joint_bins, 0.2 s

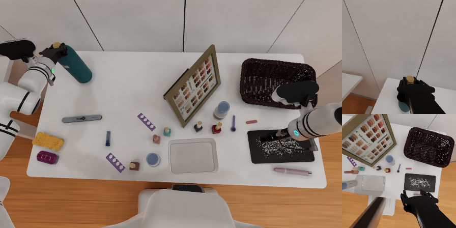R joints 32 85 -81 -108 62 126 26, 278 -298 201, 4 1 -100, 18 -98 0, 62. L joints -30 -75 -69 -68 151 -30 -46, 597 452 226, 85 17 -51, 20 -98 0, 30. Camera 145 4 850, 31 4 -95, 3 -100 -3

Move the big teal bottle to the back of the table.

128 128 128 128 128 128 128 255 129 127 127 128 132 128 127 232
